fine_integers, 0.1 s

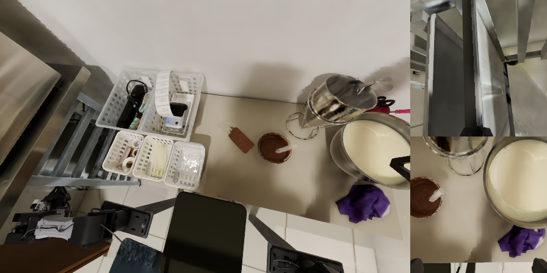R 274 -358 304, 44 -1 -90, -2 -100 0, 92. L 1 897 -206, 75 63 -20, 31 -7 95, 11. Camera 181 -21 566, 32 16 -94, 20 -98 -10
27406,-35830,30407,30592,-329,7069,9200,75,89731,-20615,11614,18345,16942,1078

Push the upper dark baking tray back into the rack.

27401,-35829,30410,30592,-331,7069,9200,417,90003,-20504,11558,18477,16828,444
